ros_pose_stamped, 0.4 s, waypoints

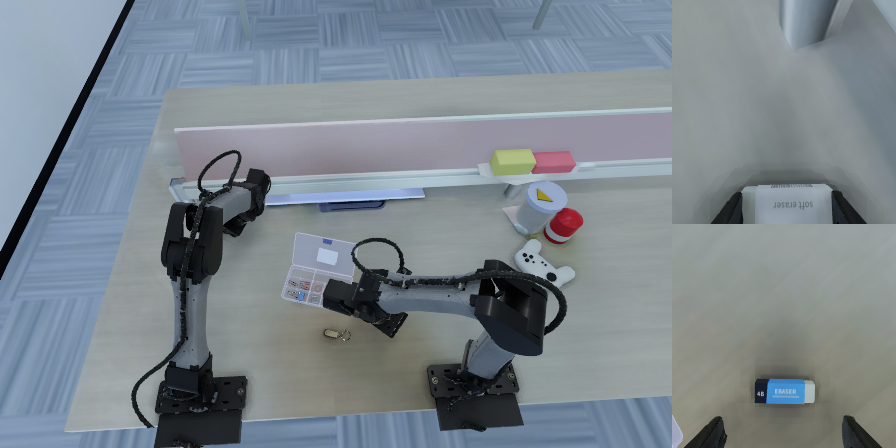R 154 -118 59, 28 -25 -93, -66 -75 0, 70. L 470 307 17, 27 60 -76, 92 -38 2, 51. Camera -167 5 944, 55 -2 -83, -5 -100 -1
right_pose: {position: {x: 0.1537, y: -0.1179, z: 0.0590}, orientation: {x: 0.920, y: -0.343, z: 0.177, w: 0.069}}
right_gripper: {position: 0.0698}
left_pose: {position: {x: 0.4704, y: 0.3068, z: 0.0167}, orientation: {x: -0.777, y: -0.525, z: -0.295, w: 0.184}}
left_gripper: {position: 0.0512}

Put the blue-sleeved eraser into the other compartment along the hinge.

right_pose: {position: {x: 0.1566, y: -0.1225, z: 0.0335}, orientation: {x: 0.917, y: -0.352, z: 0.176, w: 0.071}}
right_gripper: {position: 0.0703}
left_pose: {position: {x: 0.4638, y: 0.3032, z: -0.0018}, orientation: {x: -0.788, y: -0.521, z: -0.269, w: 0.186}}
left_gripper: {position: 0.0406}
